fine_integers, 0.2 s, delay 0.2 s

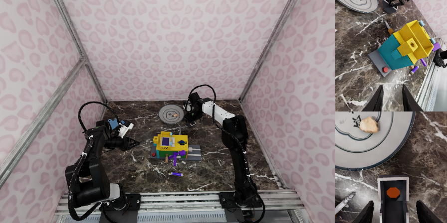R 488 -106 61, 27 16 -95, 51 -86 0, 57. L 252 233 166, 24 -79 -57, -58 -59 56, 29. Camera -140 64 874, 66 -1 -75, -2 -100 0
48819,-10586,6098,-29170,-8075,-4607,5704,25231,23288,16648,21728,-5742,6216,2935

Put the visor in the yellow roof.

48673,-10307,2894,-29257,-8226,-3932,5772,25234,23269,16637,21723,-5748,6215,3044
